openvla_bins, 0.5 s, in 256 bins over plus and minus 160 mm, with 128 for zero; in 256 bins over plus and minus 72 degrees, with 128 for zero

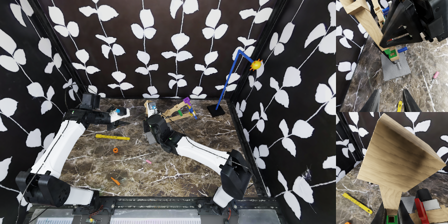R -101 18 781, -41 -49 77, 91 -21 35, 15. L -204 40 755, 73 11 68, 16 93 -32, 33. Camera 892, 1 -64 -77

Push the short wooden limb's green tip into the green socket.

129 130 127 126 128 127 0 128 128 128 128 128 128 91
